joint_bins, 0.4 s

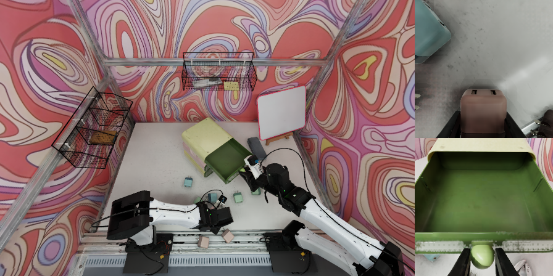R joints 34 49 33 -13 -4 -3, 247 -115 192, 68 57 -47, 64 -77 0, 24. L joints -79 90 46 -32 -14 -42, 90 23 21, 28 -18 -94, -58 -82 -2, 41. Camera -129 53 883, 64 0 -77, -1 -100 0

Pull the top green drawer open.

128 127 127 130 129 128 134 128 128 128 128 128 128 146
